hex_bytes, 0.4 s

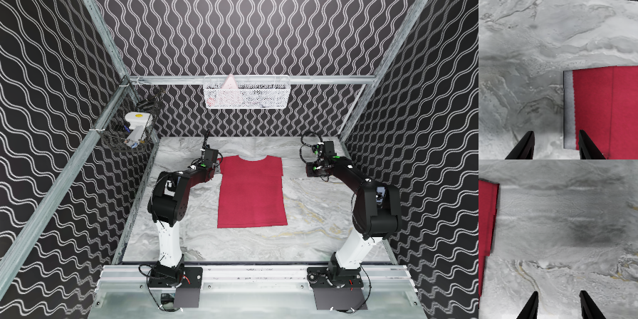R 350 800 558, -1 88 48, 100 1 2, 38. L -156 840 621, -9 72 69, 99 -1 15, 38. Camera 895, 0 78 62, 100 0 0

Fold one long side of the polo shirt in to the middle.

8048077FF7FF80280894379E7FA8627F87FD7F194F
